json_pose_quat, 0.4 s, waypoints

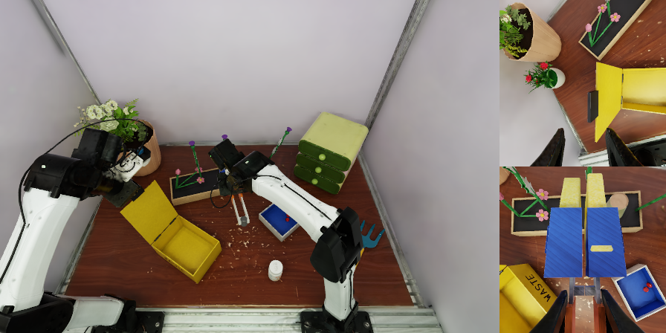R 356 -4 216, 46 17 -87, 24 -97 -6, 33. L 274 275 325, 48 11 -87, -50 -78 -38, 42. Camera -113 -69 877, 64 2 -77, 0 -100 -2
{"right": {"position": [0.356, -0.004, 0.216], "rotation": [0.059, -0.960, -0.111, -0.249], "gripper": 0.033}, "left": {"position": [0.274, 0.275, 0.325], "rotation": [0.133, -0.918, 0.304, -0.219], "gripper": 0.042}}

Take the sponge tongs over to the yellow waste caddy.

{"right": {"position": [0.300, 0.028, 0.236], "rotation": [0.285, -0.949, 0.002, -0.137], "gripper": 0.000}}
